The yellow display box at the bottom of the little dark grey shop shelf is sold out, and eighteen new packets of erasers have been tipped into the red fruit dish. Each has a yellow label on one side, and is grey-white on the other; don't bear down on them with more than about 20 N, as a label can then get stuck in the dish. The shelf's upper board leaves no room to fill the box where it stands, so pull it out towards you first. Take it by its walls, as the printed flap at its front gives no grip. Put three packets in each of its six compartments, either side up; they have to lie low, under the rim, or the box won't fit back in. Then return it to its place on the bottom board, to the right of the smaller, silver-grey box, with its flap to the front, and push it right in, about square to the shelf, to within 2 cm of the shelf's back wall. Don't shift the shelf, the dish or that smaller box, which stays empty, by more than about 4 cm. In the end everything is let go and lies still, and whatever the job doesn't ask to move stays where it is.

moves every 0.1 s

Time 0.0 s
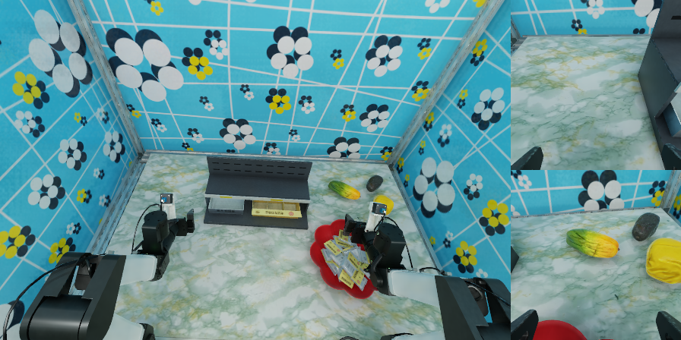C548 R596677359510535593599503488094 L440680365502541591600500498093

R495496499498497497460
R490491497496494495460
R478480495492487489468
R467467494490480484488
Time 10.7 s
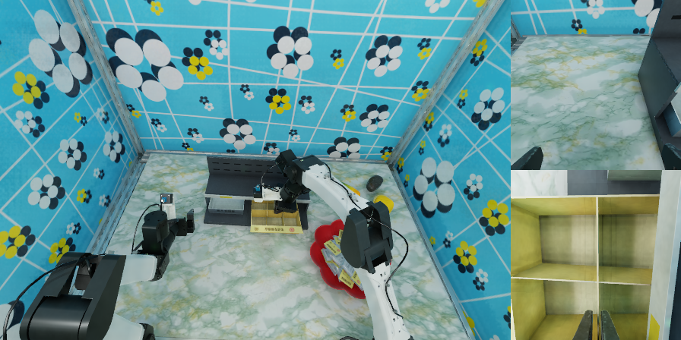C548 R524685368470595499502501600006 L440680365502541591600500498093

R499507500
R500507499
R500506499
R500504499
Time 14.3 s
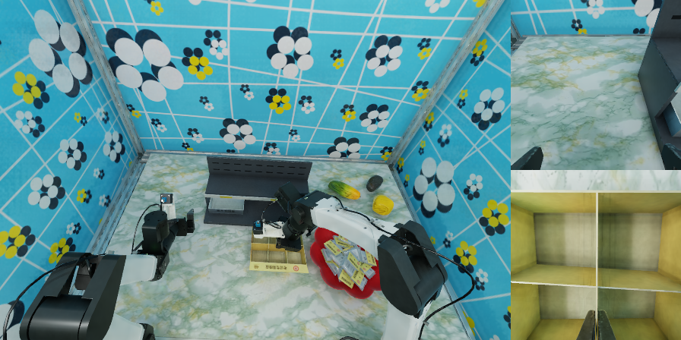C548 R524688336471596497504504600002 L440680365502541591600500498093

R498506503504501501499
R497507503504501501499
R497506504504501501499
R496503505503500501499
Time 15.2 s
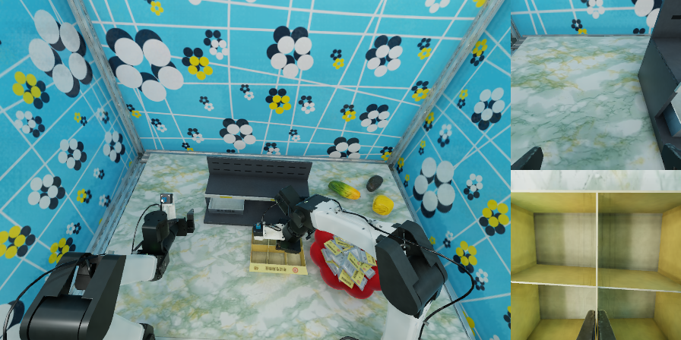C548 R524691336470595499504503600002 L440680365502541591600500498093

R497501503502500500514
R498501501501500500511
R499501501501500500508
hold
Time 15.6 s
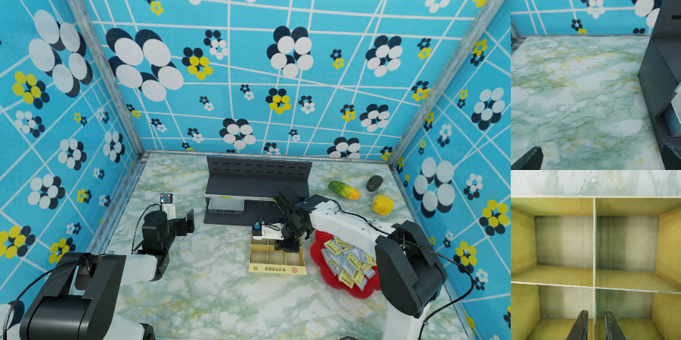C548 R523690337470595501504500600013 L440680365502541591600500498093

hold
R501501498
R501501498
R501501498
R501501499
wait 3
R501491499
R500481499
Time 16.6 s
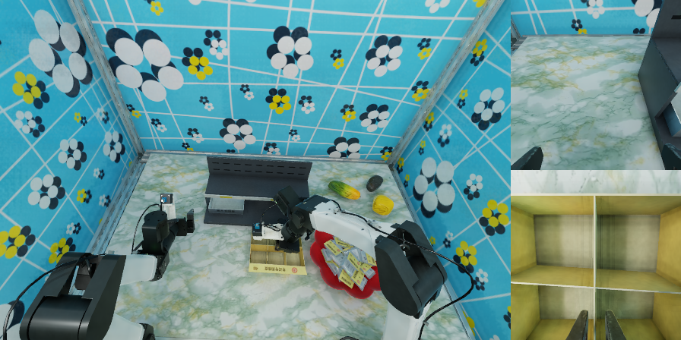C548 R524691337470596500504501600013 L440680365502541591600500498093

R503468499
R504455502500501501500
R517454503500501501500
R531460502499502500500
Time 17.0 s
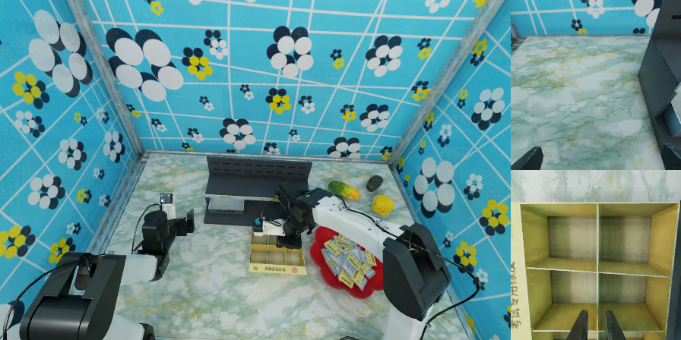C548 R525683337471596499505502600013 L440680365502541591600500498093

R554470499497502499500
R569476498495502498500
R577480494493500498500
R579484489492499498500
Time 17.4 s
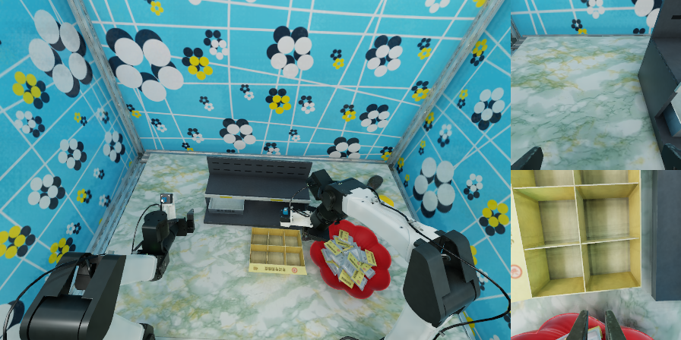C548 R548677339474597499513504599013 L440680365502541591600500498093

R578488485491498498540
R578490484490497499540
R577491484490496499539
R577492485491496499518
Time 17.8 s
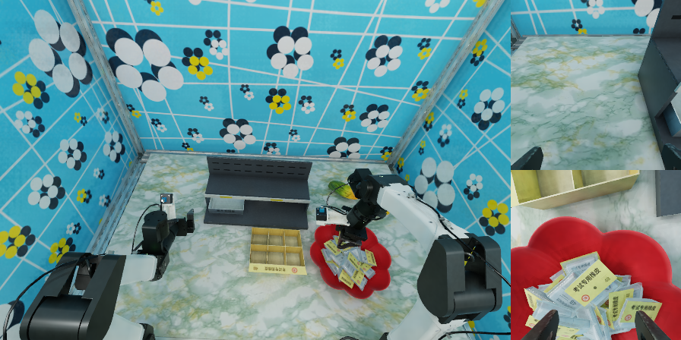C548 R574676337477597492518512598065 L440680365502541591600500498093

R572493487492495499510
R568494490492495498500
R555500490492495498500
R545504489492495498500
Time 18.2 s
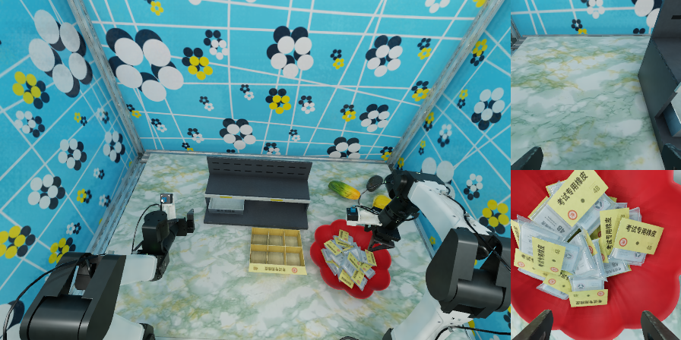C548 R596676336478597488521516596070 L440680365502541591600500498093

R527507488493494499500
R515508489495495500500
R506505492496496501500
R503503492496497501500
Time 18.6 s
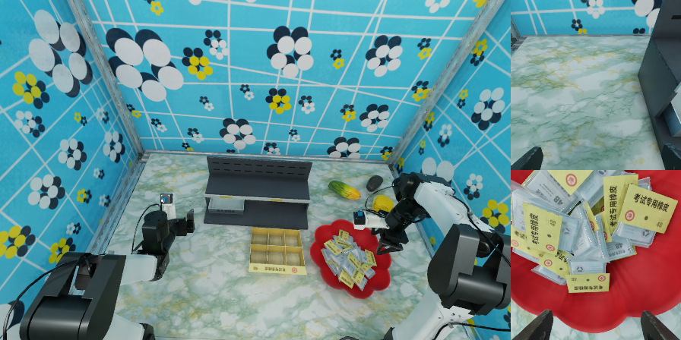C548 R600678335480597485518518597070 L440680365502541591600500498093

R502502493496497501500
R502502493496498501500
R502502493496498501500
R502502493496499501500
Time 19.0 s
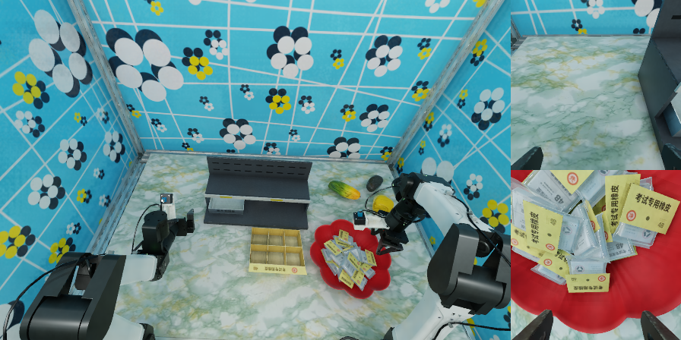C548 R600678335480597485516519597070 L440680365502541591600500498093

R502501493496499501500
R501499493497499500500
R500498494
R500498496
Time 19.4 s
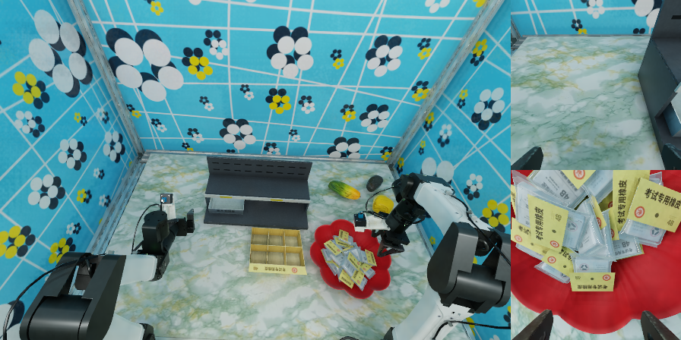C548 R601679333480596482515521596070 L440680365502541591600500498093

R500499498
hold
hold
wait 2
R498507498
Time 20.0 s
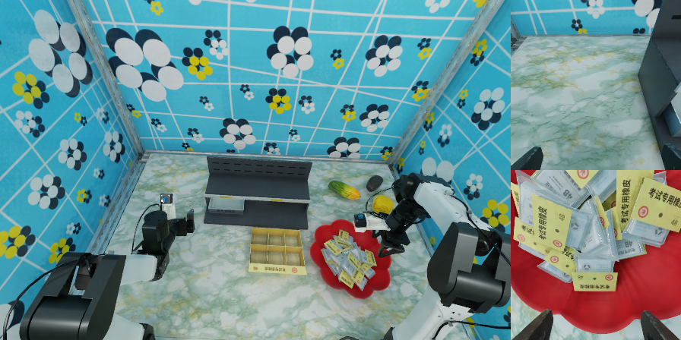C548 R601679333480596481515522596070 L440680365502541591600500498093

R496515497502501500500
R495522496503501500500
R495523501506501499500
R496520506508502499500
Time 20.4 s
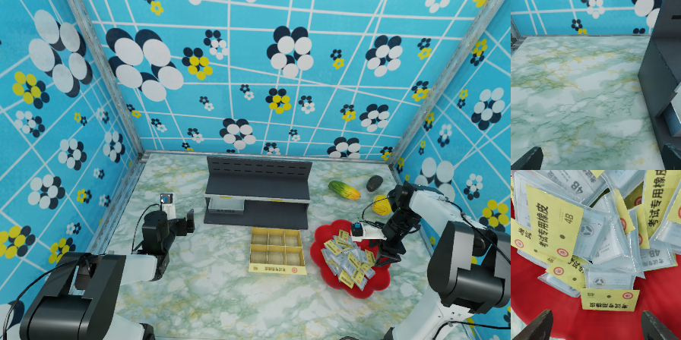C548 R600687328478595477515526595070 L440680365502541591600500498093

R496518509508502499500
R495516510508502499500
R495514510507501499500
R495508510506501499500
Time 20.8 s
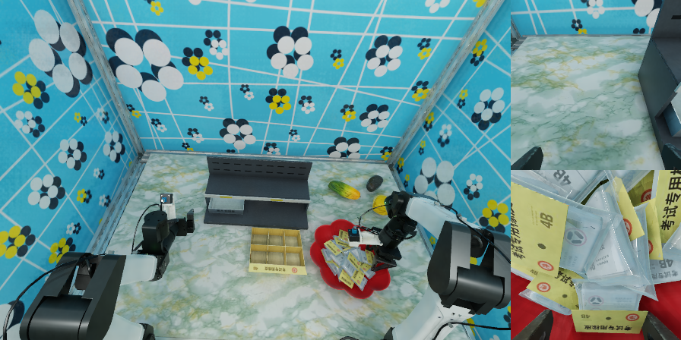C548 R599692327479596479516524596070 L440680365502541591600500498093

R496503510506501499500
R497501509506501499500
R497501508506501500500
R497500509505501500495
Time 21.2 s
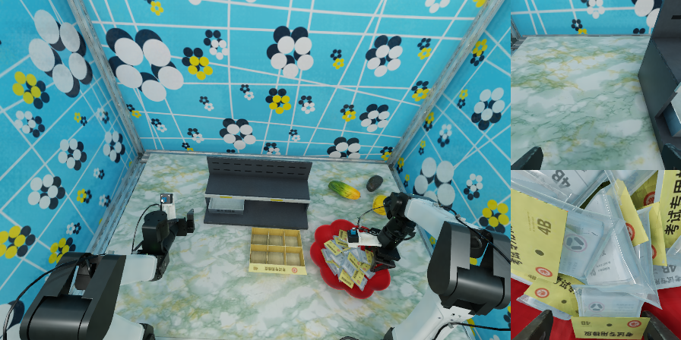C548 R599693327479596480516524596069 L440680365502541591600500498093

R497499509505501500495
R497499509505501500494
R497499508504501500494
R497499506504501500494
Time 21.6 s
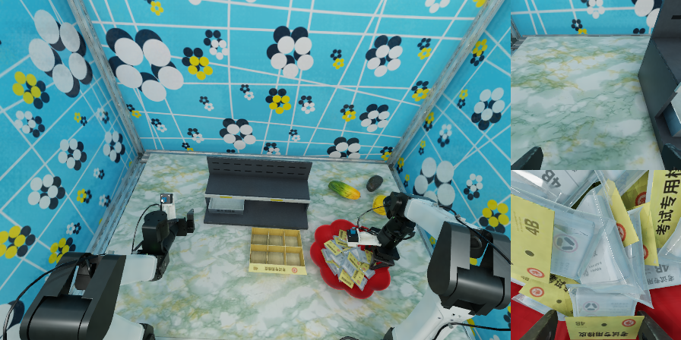C548 R599693328480596482516522596061 L440680365502541591600500498093

R497498505503501500494
R498498503502501500494
R498498502501500501494
R499499500500500501494
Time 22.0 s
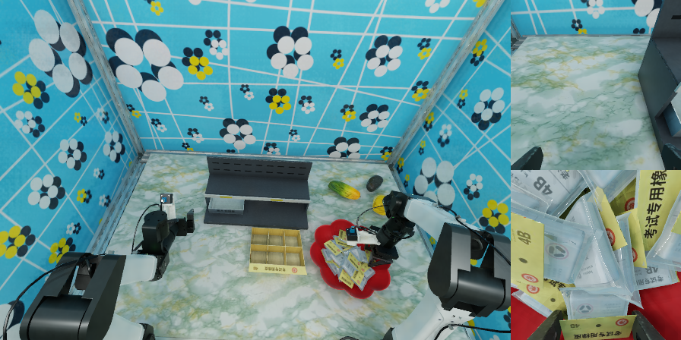C548 R598693329480597484517519597053 L440680365502541591600500498093

R499499500500500501494
R499499500500500500494
R500500499500500500494
R500500499500500500494
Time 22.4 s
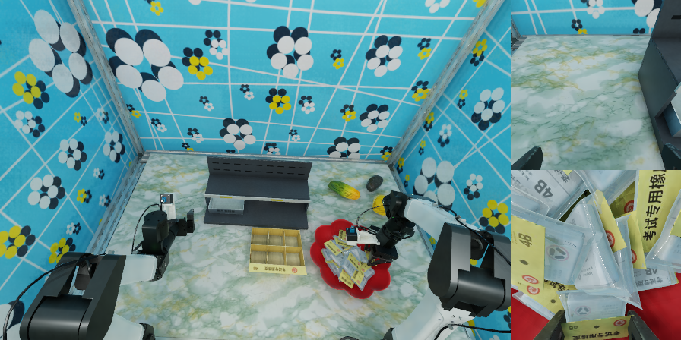C548 R598693330480597484517519597047 L440680365502541591600500498093

R500500499500500500495
R500500499500500500495
R500500499500500500507
hold
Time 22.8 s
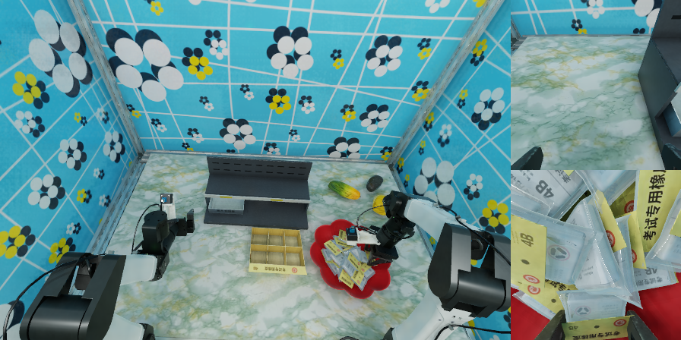C548 R598693329480597485517519597046 L440680365502541591600500498093

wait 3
R501490502
R502481503
R497463504502499498500
R492447506504498496500
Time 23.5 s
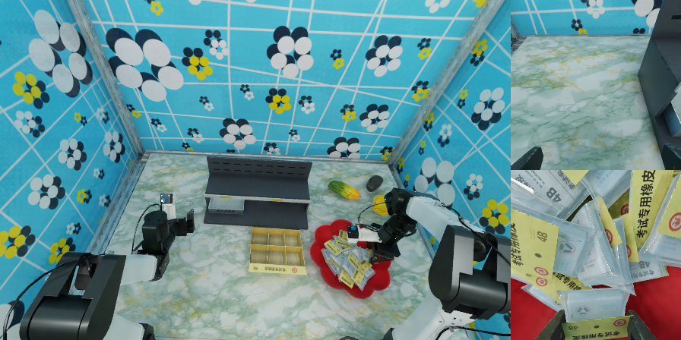C548 R598687331480597486517517597046 L440680365502541591600500498093

R479447505504497495500
R470455502503497494500
R454477501501498493500
R443492504502499491500
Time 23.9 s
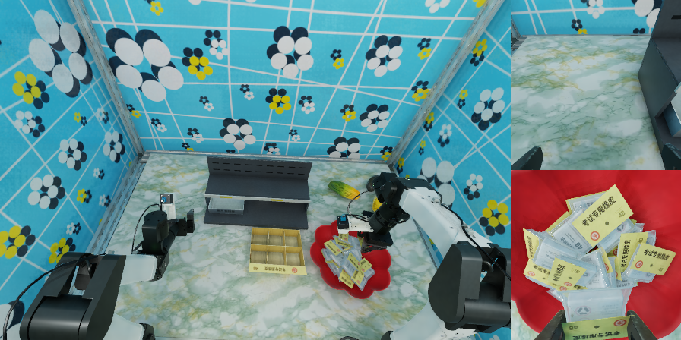C548 R584675333485598491510511599046 L440680365502541591600500498093

R433501510504501490500
R430503517508502489500
R429505523510504489500
R428508529511505489500
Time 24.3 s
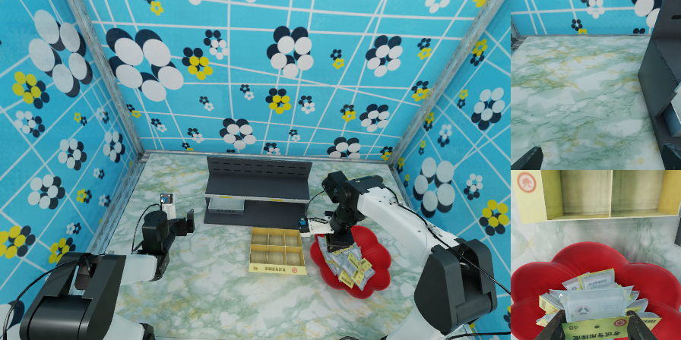C548 R558675334493600494503506600046 L440680365502541591600500498093

R429511530511505490500
R430511530512505490500
R440510527511505491500
R449509526511505492500
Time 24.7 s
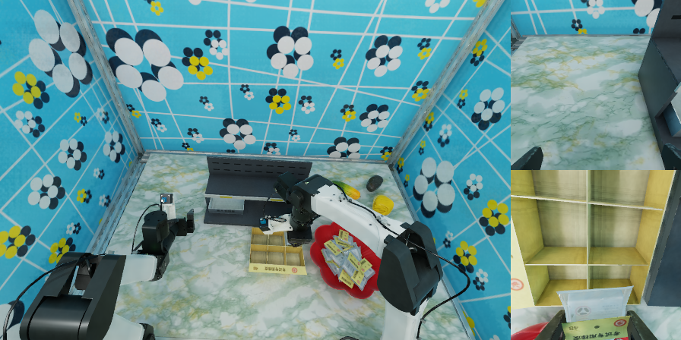C548 R534678339500600502501498600046 L440680365502541591600500498093

R465512521508505493500
R476514518507504494500
R485516514505504495500
R488516513504503496500
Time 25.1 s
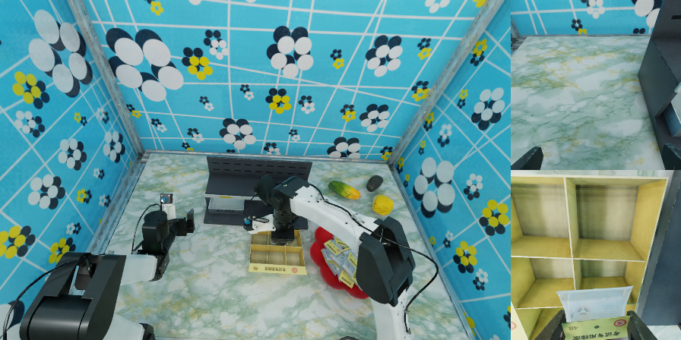C548 R526682341505600504503496600046 L440680365502541591600500498093

R491511513504502497500
R493507514505502498500
R495504513505501499500
R496503513505501499500
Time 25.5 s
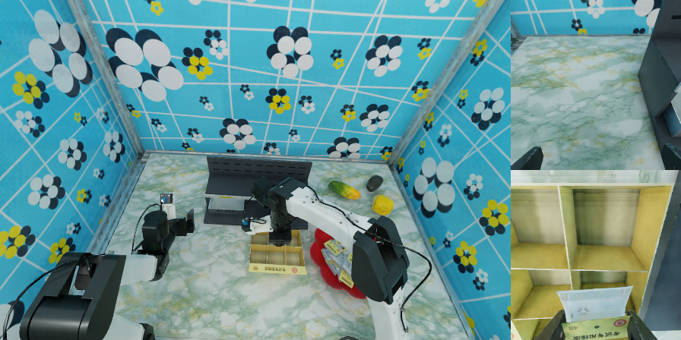C548 R525684342506600504504496600046 L440680365502541591600500498093

R496503512505501499500
R496503512504501499500
R496503510504500499500
R497503507
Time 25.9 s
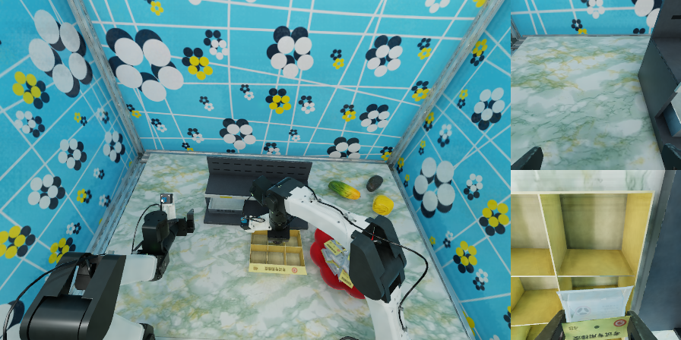C548 R524684344506600507505492600046 L440680365502541591600500498093

R499501503
hold
hold
hold
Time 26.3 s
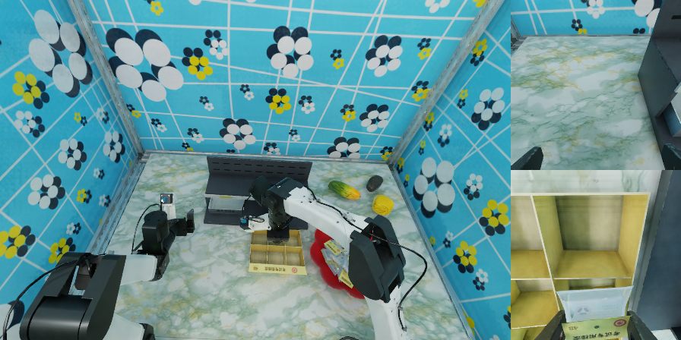C548 R524684345507599509504491600046 L440680365502541591600500498093

hold
R501503500
R502506500
R503506500
R504506498
R505506497498499499514
R506506496498499499509
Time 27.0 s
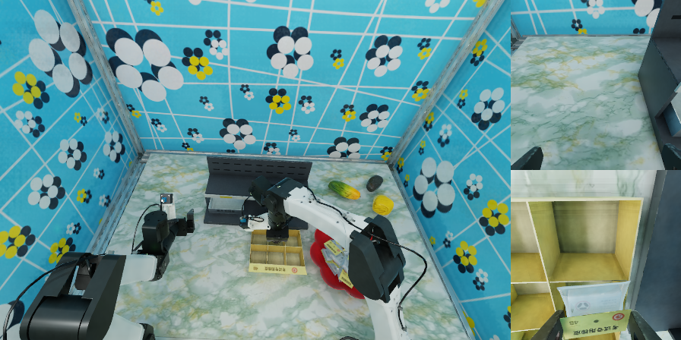C548 R524684345506599510504490599054 L440680365502541591600500498093

R506506495
R506506495
R505503497
R503500499
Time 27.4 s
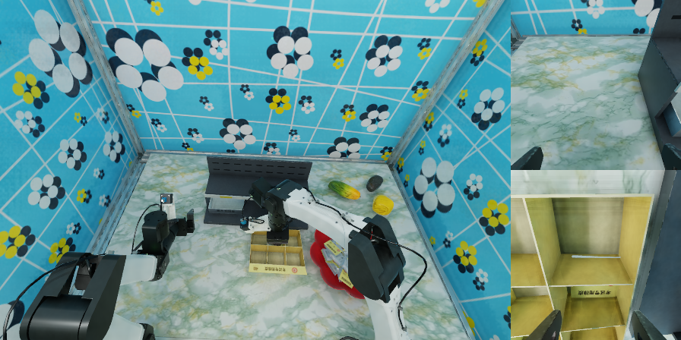C548 R524686345507599509504491599056 L440680365502541591600500498093

R502499498
R502490498
R502481498
R510473496498502502500
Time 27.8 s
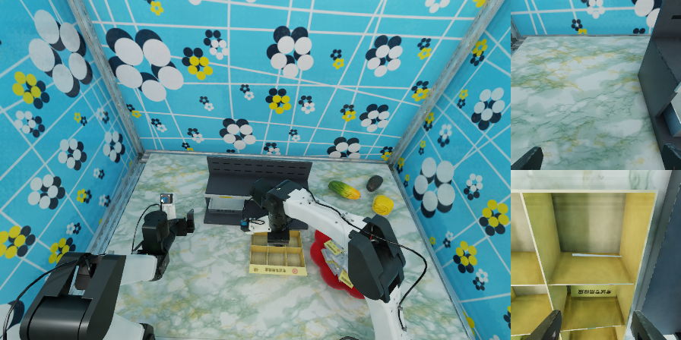C548 R525686344508599508503492600056 L440680365502541591600500498093

R517466496498504505500
R534466492497509511500
R548468488496512515500
R561474482493515519500
